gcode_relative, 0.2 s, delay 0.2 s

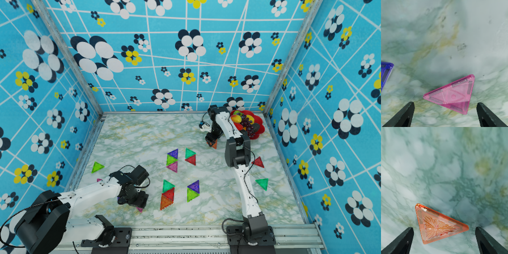R 495 -200 19, -3 0 -100, 76 -65 -3, 77. L 139 207 25, -1 1 -100, -21 -98 -1, 78. Camera -116 -49 898, 64 -1 -77, -1 -100 0

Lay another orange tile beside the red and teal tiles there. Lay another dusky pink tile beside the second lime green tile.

T1 G91 G1 X-0.4 Y0.3 Z-0.8 A0.0 B-0.1 C0.0 S76.7
T2 G91 G1 X-0.2 Y0.3 Z-4.2 A0.0 B0.0 C0.0 S77.2
